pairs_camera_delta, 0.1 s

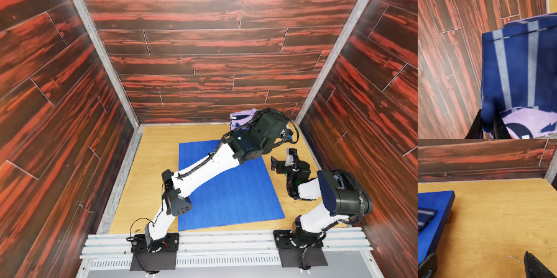R 390 104 919, -8 -53 85, 100 -1 9, 92. L 190 -93 638, 17 -62 77, -24 73 64, 12. Camera 867, -1 -66 -75

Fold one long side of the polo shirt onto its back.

R: position x=+0 y=+0 z=+0 | L: position x=-9 y=+74 z=+18 rotation rx=-6.6 ry=-5.2 rz=-2.9 grip=-12
